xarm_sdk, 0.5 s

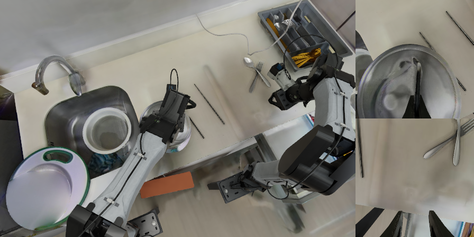R 231 -431 144, 34 6 -94, 17 -99 0, 37. L 308 -39 149, 46 -16 -87, -43 -90 -6, 6. Camera 68 24 814, 32 -13 -94, -37 -93 0
right.set_servo_cartesian([230.6, -431.0, 143.9, -179.8, -20.0, 9.6])
right.set_gripper_position(341)
left.set_servo_cartesian([308.2, -38.9, 149.1, -175.9, -28.8, -27.8])
left.set_gripper_position(57)

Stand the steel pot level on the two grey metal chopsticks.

right.set_gripper_position(352)
left.set_servo_cartesian([341.2, -164.3, 134.7, -171.4, -30.2, -24.4])
left.set_gripper_position(0)
